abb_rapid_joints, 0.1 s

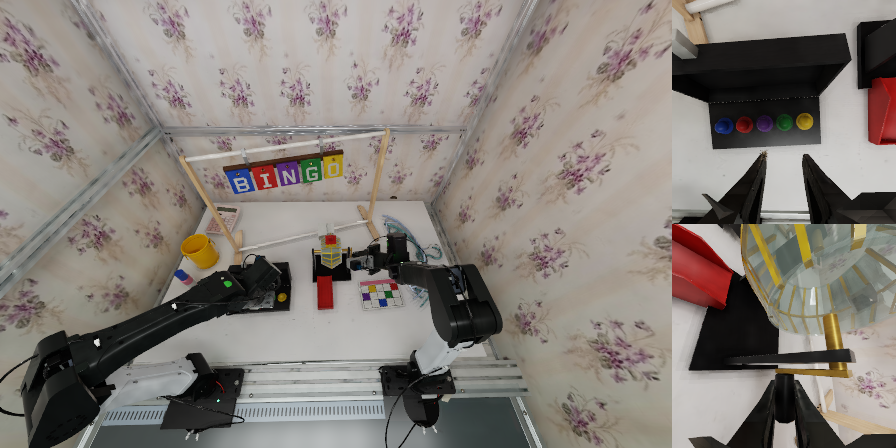R joints 7 100 42 17 -41 -86, 382 -148 81, 49 72 -50, 68 4 73, 18. L joints -44 73 51 -51 -17 -41, 221 162 111, 39 3 -92, 0 -100 -3, 38. Camera -56 -60 791, 64 -2 -77, -2 -100 1
T_ROB_R: MoveAbsJ [6.8,99.8,42.1,16.6,-41.2,-86.5], vmax, fine, tool0;
T_ROB_R: g_MoveTo 17.7;
T_ROB_L: MoveAbsJ [-43.6,73.4,50.5,-50.9,-16.5,-40.5], vmax, fine, tool0;
T_ROB_L: g_MoveTo 37.7;

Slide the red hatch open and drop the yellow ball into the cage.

T_ROB_R: MoveAbsJ [6.9,99.8,42.2,15.9,-41.0,-86.9], vmax, fine, tool0;
T_ROB_R: g_MoveTo 12.5;
T_ROB_L: MoveAbsJ [-48.3,79.0,46.3,-35.9,-24.0,-46.0], vmax, fine, tool0;
T_ROB_L: g_MoveTo 36.4;
